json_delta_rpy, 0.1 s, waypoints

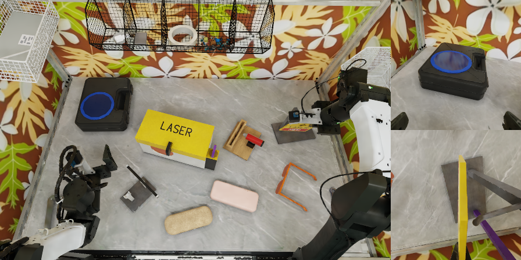R 433 -397 163, 23 4 -97, 97 -3 23, 4. L 340 323 136, 97 21 -14, 22 -97 9, 93. Camera 66 -2 834, 46 -1 -89, 1 -100 1

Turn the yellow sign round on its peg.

{"right": {"position": {"x": 1.5, "y": -6.6, "z": -3.0}, "rotation": {"roll": -2.7, "pitch": 0.1, "yaw": -0.9}, "grip": 0.00}, "left": {"position": {"x": 0.0, "y": 0.0, "z": 0.1}}}
